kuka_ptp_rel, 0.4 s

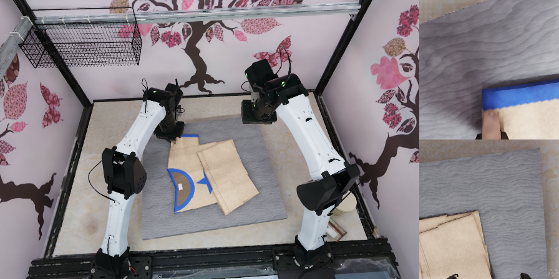R joints 22 110 127 -86 1 22, 387 -153 282, 36 12 -93, 1 -99 -13, 45. L joints -21 137 137 -88 1 -8, 428 125 122, 3 -2 -100, -24 -97 1, 12. Camera -97 3 922, 54 -2 -84, -6 -100 -1

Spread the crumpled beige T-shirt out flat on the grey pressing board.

L: PTP_REL {A1 1.03, A2 -2.70, A3 -2.56, A4 1.84, A5 8.88, A6 -2.08}
L: GRIP(0.0)
